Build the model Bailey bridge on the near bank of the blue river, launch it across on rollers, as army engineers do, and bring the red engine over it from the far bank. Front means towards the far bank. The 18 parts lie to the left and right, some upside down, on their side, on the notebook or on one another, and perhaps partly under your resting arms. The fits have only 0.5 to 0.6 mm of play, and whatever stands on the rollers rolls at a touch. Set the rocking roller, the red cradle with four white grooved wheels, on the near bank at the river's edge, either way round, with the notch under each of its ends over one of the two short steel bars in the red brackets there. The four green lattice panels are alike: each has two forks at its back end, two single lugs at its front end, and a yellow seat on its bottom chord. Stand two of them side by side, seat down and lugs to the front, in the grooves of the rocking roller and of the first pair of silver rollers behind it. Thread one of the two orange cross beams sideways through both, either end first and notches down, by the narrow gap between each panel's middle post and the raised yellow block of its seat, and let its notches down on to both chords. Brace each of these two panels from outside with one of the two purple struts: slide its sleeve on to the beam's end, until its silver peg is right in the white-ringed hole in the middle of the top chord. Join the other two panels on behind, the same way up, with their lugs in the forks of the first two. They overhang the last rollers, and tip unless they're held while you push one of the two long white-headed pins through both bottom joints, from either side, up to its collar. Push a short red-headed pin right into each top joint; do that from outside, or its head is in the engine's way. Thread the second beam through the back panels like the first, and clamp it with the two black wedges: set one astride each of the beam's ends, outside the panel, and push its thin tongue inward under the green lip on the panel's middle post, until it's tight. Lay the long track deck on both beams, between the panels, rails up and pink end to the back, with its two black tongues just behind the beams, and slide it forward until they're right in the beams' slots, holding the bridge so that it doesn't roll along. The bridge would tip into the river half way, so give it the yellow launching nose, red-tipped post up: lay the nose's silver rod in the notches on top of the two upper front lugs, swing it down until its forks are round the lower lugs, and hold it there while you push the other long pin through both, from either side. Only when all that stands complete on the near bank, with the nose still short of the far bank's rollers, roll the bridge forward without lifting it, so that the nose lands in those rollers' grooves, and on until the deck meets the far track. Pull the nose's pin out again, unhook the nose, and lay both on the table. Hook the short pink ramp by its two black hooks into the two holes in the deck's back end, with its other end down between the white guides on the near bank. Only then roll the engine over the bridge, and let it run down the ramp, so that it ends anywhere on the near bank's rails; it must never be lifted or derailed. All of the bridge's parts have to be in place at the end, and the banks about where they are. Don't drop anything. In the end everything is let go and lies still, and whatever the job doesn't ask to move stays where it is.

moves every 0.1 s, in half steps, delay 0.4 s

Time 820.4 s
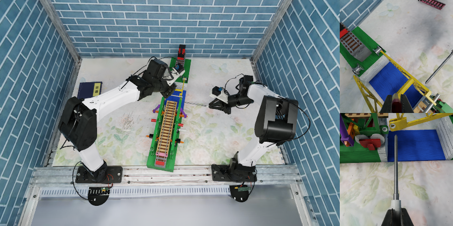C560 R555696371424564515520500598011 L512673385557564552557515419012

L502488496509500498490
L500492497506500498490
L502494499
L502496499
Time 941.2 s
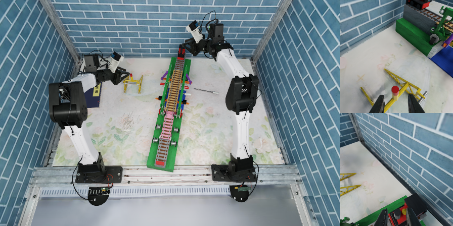C560 R523664447427539556561501579024 L449689417569545557566494425030

R497528503501494502500
R494506500
R496492498
R499486498
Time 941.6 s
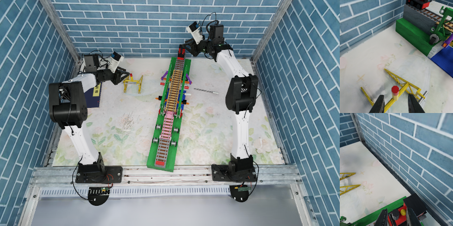C560 R524667448425538555559501580024 L449689417569545557566494425030

R500490500
R502494499
R502494499
R502494499
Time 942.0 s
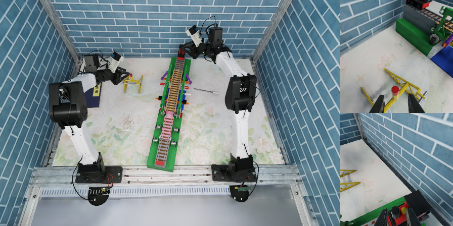C560 R523670448424537553557501582024 L449689417569545557566494425030

R502494499
R502494499
R502494499
R502494499
R502494499
R502494499
R502496499
R496498498
R490502501
R486510502
R484518503
R487518503
R484522503
R480522504
R478522506
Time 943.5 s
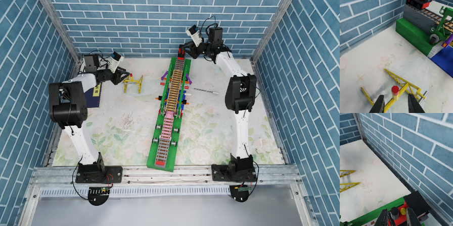C560 R523670449424537554558500582024 L449689417569545557566494425030

R477524507
R478530508
R482534507496498501500
R482538507
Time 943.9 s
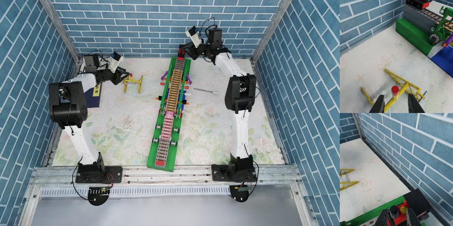C560 R523672449425537554558500581024 L449689417569545557566494425030

R482540507494498500500
R482538507
R483532505
R484526506
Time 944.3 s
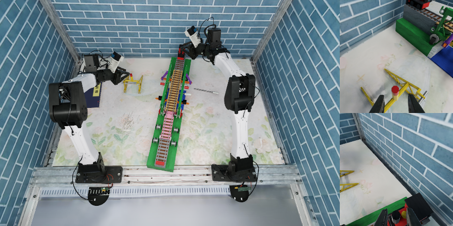C560 R522671449424536554558498582024 L449689417569545557566494425030

R484524506
R486524505
R486524505
R487522503
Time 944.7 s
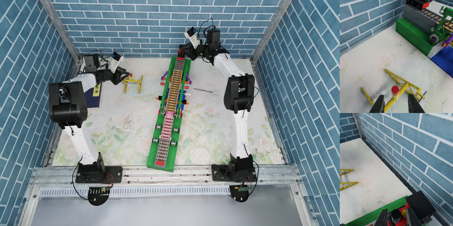C560 R521673449424537554558499582024 L449689417569545557566494425030

R491514505
R497502505
R501492504
R501492502
R503496500
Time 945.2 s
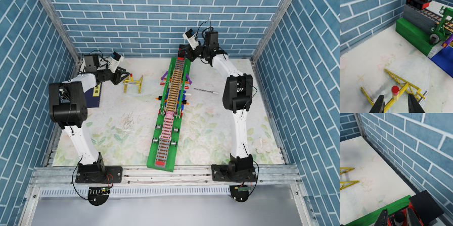C560 R520676449424538552557501582024 L449689417569545557566494425030

R503496500
R503496500
R503496500
hold
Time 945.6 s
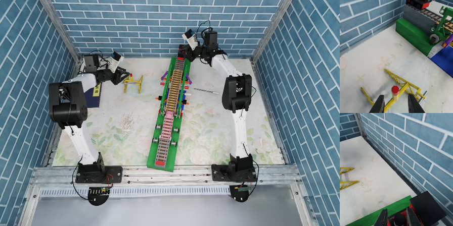C560 R519677450424538552557501582024 L449689417569545557566494425030

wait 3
R502498499
R500498497
R499498496
R499498493
R501498492
R499494490
R496486490
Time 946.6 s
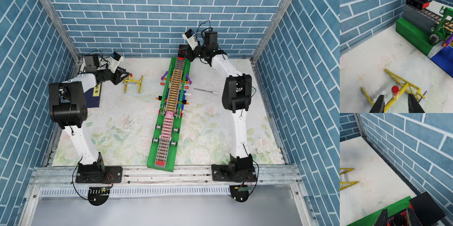C560 R519676450424538553557500582024 L449689417569545557566494425030

R496480490
R495476488
R495476486
R494476484502498499500
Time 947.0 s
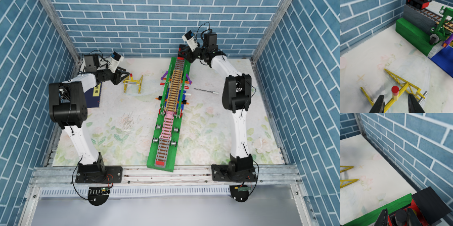C560 R519679449424539552557501582024 L449689417569545557566494425030

R494478481
R493480480499498498500
R492480475
R490480474497496497500
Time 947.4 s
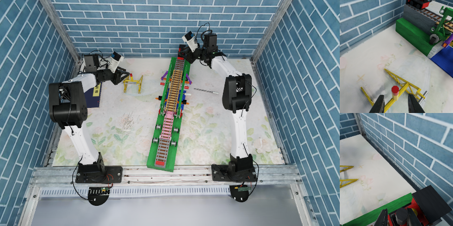C560 R519679449424538553557501582024 L449689417569545557566494425030

R491480471499496496500
R489480470499496496500
R489480467499494496500
R489480467500494494500
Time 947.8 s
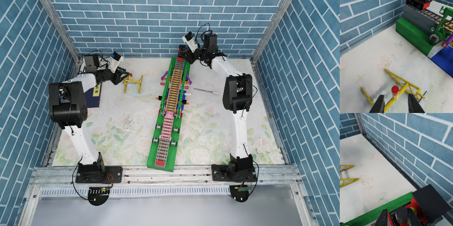C560 R520680448424539552557502582024 L449689417569545557566494425030

R489480467500494494500
R491480465500494494500
R491480465499494493500
R491482465499494493500
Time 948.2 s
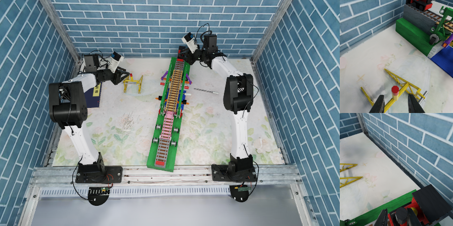C560 R519679446424541551557503582024 L449689417569545557566494425030

R491482465499494493500
R490484464500494494500
R491484463500494494500
R491482463502492493500
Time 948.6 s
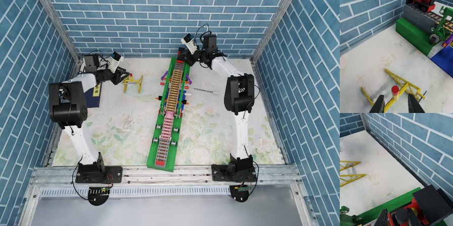C560 R518679443424543550556503583024 L449689417569545557566494425030

R490480464502492493500
R490482464502492493500
R491484468500494494500
R492484470500494494500
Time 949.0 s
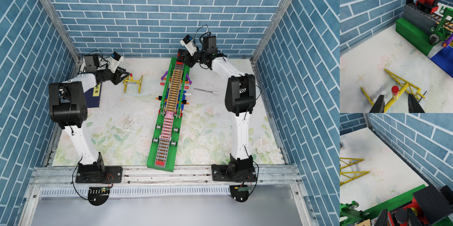C560 R518679439424545548555503584024 L449689417569545557566494425031

R492484470500494494500
R493484471500494494500
R493482471500494494500
R492482473502494496500
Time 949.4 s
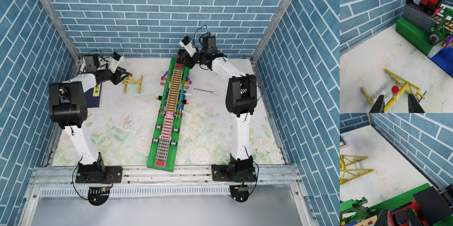C560 R517679437424546546553502584024 L449689417569545557566494425031

R495482476
R494482478
R494482481
R494482481
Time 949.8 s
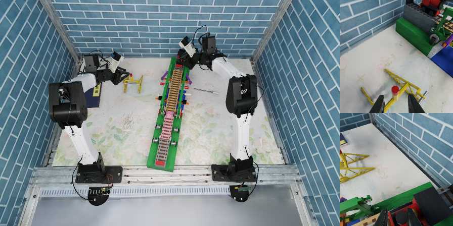C560 R517679435425548546553502585024 L449689417569545557566494425031

R494482481
R495484486
R495488491
R499500496
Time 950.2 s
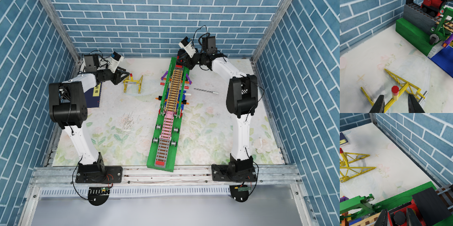C560 R517679434425548545552502585024 L449689417569545557566494425031

R500508497
R500508500
R500506500
hold
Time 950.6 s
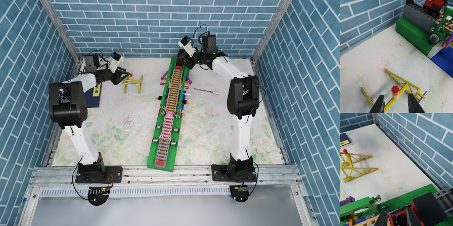C560 R516676432424548545551500586024 L449689417569545557566494425031

hold
hold
R499502498
R499504496497500500500
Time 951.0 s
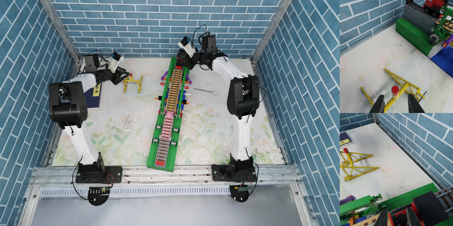C560 R516676432424548544551501586024 L449689417569545557566494425031

R499504490
R498502486497498497500
R497498481
R496490480500498497500
R496486477502498496500
R496486477502498496500
R497488479500498494500
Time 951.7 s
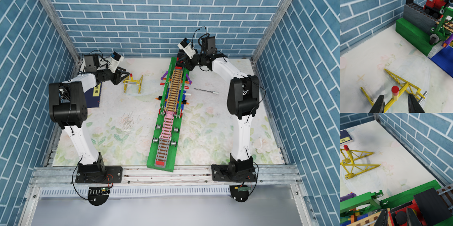C560 R516679431425550543551502586024 L449689417569545557566494425031

R499492480
R499494480500498494500
R500496479498498494500
R499494480500498494500
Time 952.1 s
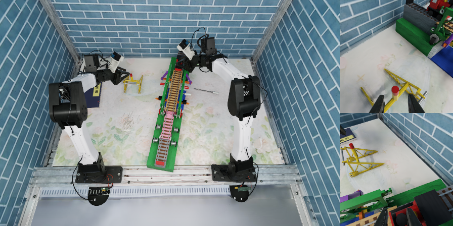C560 R515678427425551541549502587024 L449689417569545557566494425031

R500494479500498494500
R499494477500498494500
R497494479
R499494480499498496500
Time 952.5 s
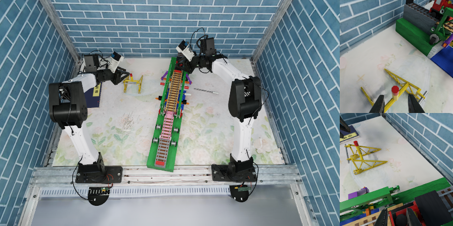C560 R515678425425553540548502588024 L449689417569545557566494425031

R499494480498498494500
R499494480499498493500
R500494479500498494500
R499492477500498494500
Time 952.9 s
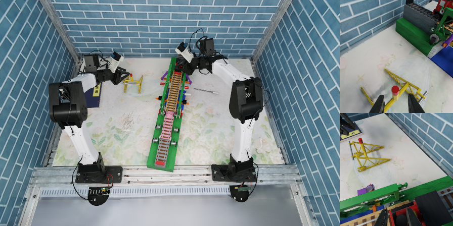C560 R514678421425555538547502588024 L449689417569545557566494425031

R500492479
R499492480
R499492480
R496492477
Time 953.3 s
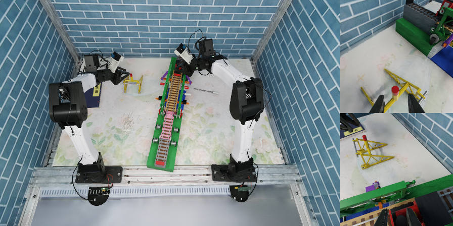C560 R513678418426557536545502589024 L449689417569545557566494425031

R496492474
R496490471503500497500
R495488473
R495486476
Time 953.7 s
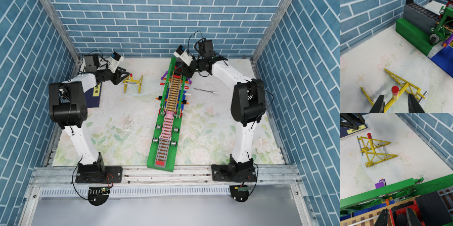C560 R513678415426558535545502590024 L449689417569545557566494425031

R493488474
R493488474
R495488476
R495488476503504500500
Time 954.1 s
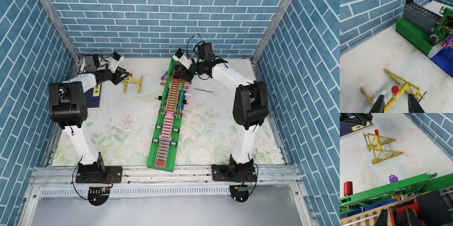C560 R512678409427559534543502590024 L449689417569545557566494425031

R495488476
R495488476
R493490474
R495490476
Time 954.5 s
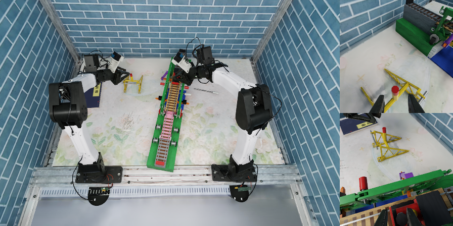C560 R511678403427560533542501591024 L449689417569545557566494425031

R495490476
R495490476501504502500
R493490477
R493490477
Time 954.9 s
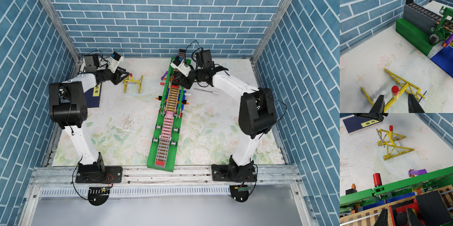C560 R510678397427560533542501591024 L449689417569545557566494425031

R495492476
R495492476
R495492476
R495492476
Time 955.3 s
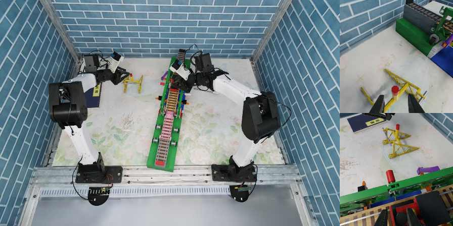C560 R509678392428561533542501591024 L449689417569545557566494425031

R495492476
R493492477501504502500
R493492477
R493492477
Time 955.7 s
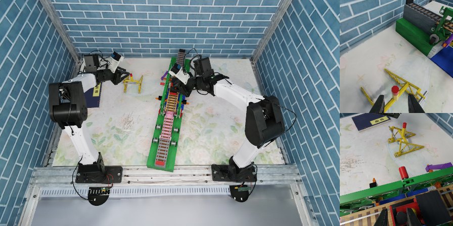C560 R508678386428561532542501591024 L449689417569545557566494425031

R495494476
R495494476
R493494477
R493494477
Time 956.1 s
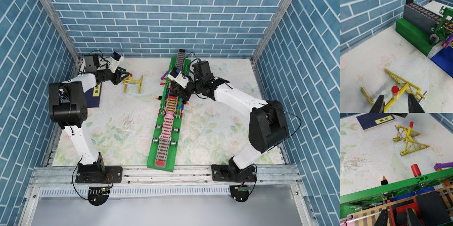C560 R507678380428561532541501591024 L449689417569545557566494425031

R493494480
R496492490
R498492494501506502500
R496494495
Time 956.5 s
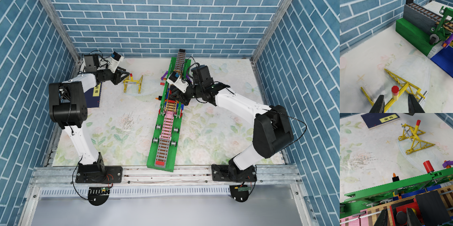C560 R506678374428561532541501591024 L449689417569545557566494425031

R496496493
R498498491
R498496494
R498496494501504502500
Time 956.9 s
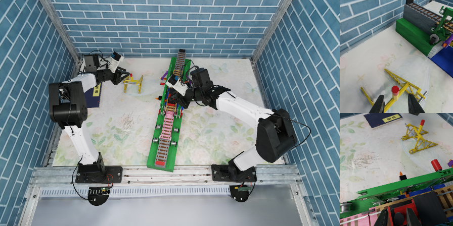C560 R506677371428561532541501591024 L449689417569545557566494425031

R496496498
R497494503
R498496507
R498496507
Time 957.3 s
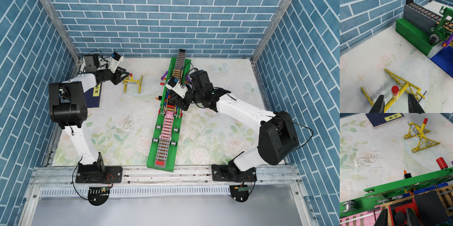C560 R505677368428562532541501591024 L449689417569545557566494425031

R498496507
R498496507
R500496506
R498496504
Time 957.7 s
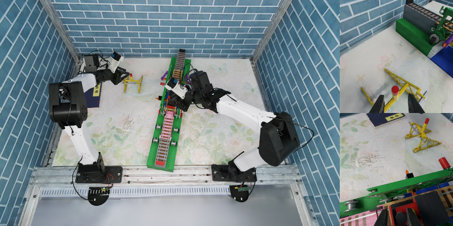C560 R505677367428562532541500591024 L449689417569545557566494425031

R500496503
hold
hold
hold
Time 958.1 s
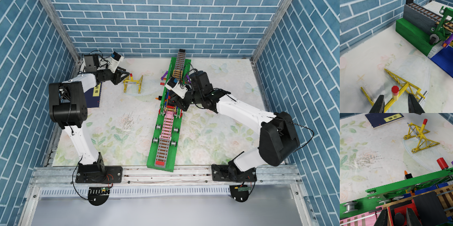C560 R505677368428561533542501591024 L449689417569545557566494425031

R500500497
R499498496
R497500487
R496500480
R496504477
R496502477
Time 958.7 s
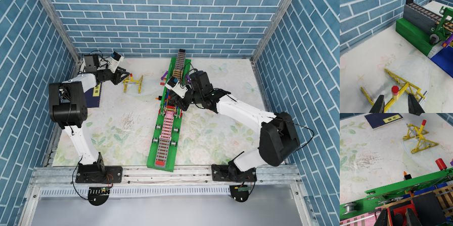C560 R505677368428561534543500590024 L449689417569545557566494425031

R496504477
R496504477
R496504477
R497502479
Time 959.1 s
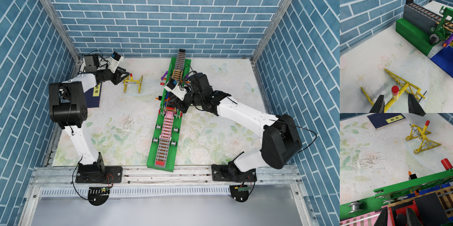C560 R504676365428561533542500591024 L449689417569545557566494425031

R499502480
R497502481
R498504483
R498504483
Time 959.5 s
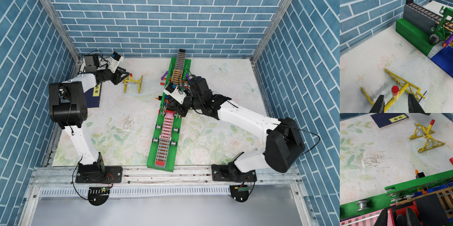C560 R503677361428561533542500591024 L449689417569545557566494425031

R500504484
R498504486
R498504486
R497504484
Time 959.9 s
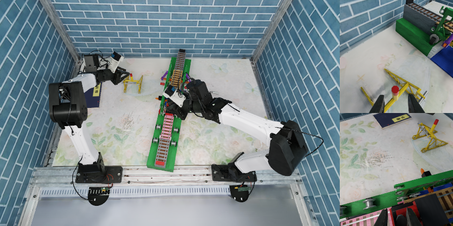C560 R503677357428561533542500591024 L449689417569545557566494425031

R498504486
R498504486
R498504486
R498504486
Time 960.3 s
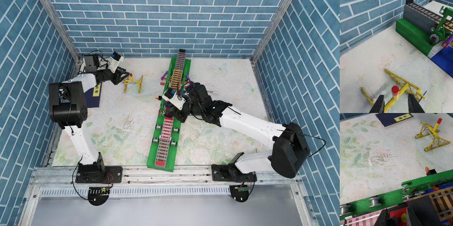C560 R502677354428561533542500591024 L449689417569545557566494425031

R498502486
R499502487
R498502486500504500500
R498504486
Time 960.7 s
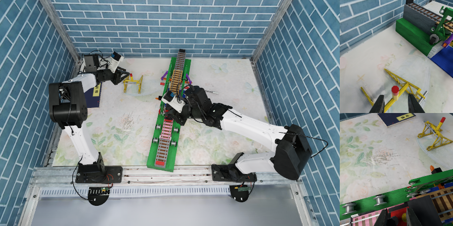C560 R502677351428561533541500591024 L449689417569545557566494425031

R500506484499504498500
R501506486
R502504487497504497516
R501500486497504497516
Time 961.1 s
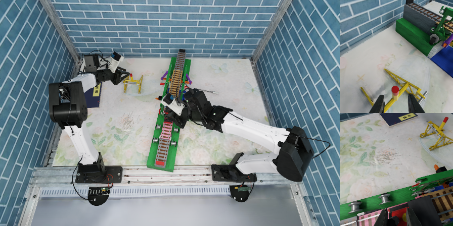C560 R501677347428561533542500591024 L449689417569545557566494425031

R500496484497502497508
R501496480
R503494482
R503490482
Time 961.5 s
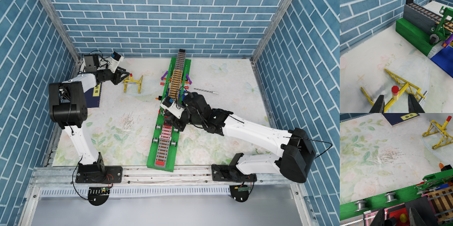C560 R501677344428561533542500591035 L449689417569545557566494425031

R504488480496504495520
R508482479498504494520
R514464480498504494511
R518446481
